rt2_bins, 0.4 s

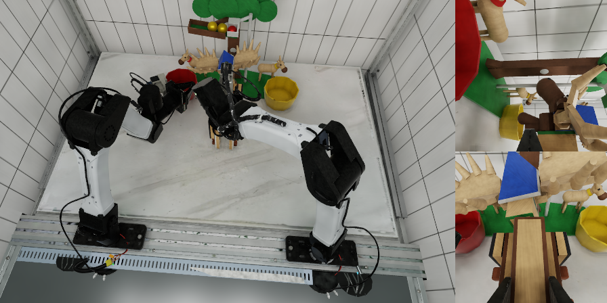R 409 -2 189, 87 -2 -50, -2 -100 1, 31. L 494 123 128, 83 -55 -8, 3 -9 100, 0. Camera -147 -41 847, 48 3 -88, 7 -100 1

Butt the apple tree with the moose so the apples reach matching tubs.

0 129 127 127 127 128 127 255 128 128 128 129 128 129 255
